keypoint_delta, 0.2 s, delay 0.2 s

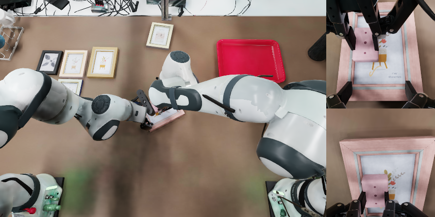R -47 937 386, -25 96 -12, 46 1 -89, 35. L -101 954 333, 36 91 19, 47 0 -88, 89. Camera 973, -2 93 37, 100 3 0

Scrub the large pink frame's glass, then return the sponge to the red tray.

R465503480516501469484500531 L497508498496501498496502498
